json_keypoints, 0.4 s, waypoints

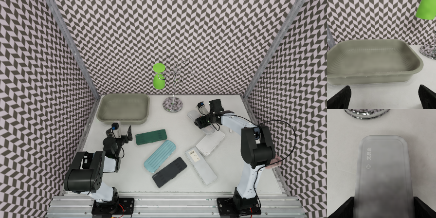R 468 -180 63, 46 34 -82, 53 -85 -5, 78. L 381 303 121, 99 -6 -13, -6 -100 2, 93. Camera -117 57 897, 63 0 -77, 0 -100 0
{"right": {"points": [412.5, -220.4, 161.8, 441.8, -138.9, 65.5, 493.6, -221.5, 60.7]}, "left": {"points": [262.2, 310.2, 136.6, 377.5, 246.4, 122.2, 384.4, 358.7, 119.6]}}

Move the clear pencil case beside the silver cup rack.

{"right": {"points": [447.1, -208.0, 170.2, 518.3, -171.2, 76.5, 525.1, -226.8, 76.6]}, "left": {"points": [262.2, 310.2, 136.6, 377.5, 246.4, 122.2, 384.4, 358.7, 119.7]}}
